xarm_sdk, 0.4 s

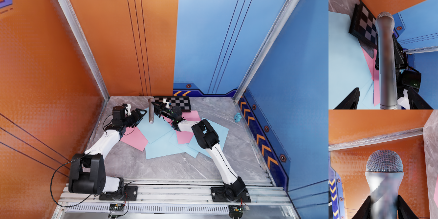R 514 144 167, 43 88 21, -7 27 -96, 36. L 395 195 199, 71 -59 -40, 7 -50 86, 68. Camera -140 54 873, 65 1 -76, 1 -100 0
right.set_servo_cartesian([513.5, 144.3, 167.4, -77.5, 10.2, -23.8])
right.set_gripper_position(325)
left.set_servo_cartesian([395.5, 195.2, 198.7, 114.7, -17.9, 42.3])
left.set_gripper_position(622)

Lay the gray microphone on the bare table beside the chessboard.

right.set_servo_cartesian([513.5, 144.3, 167.6, -77.5, 10.1, -23.8])
right.set_gripper_position(0)
left.set_servo_cartesian([436.3, 155.9, 184.0, 113.1, -14.5, 41.2])
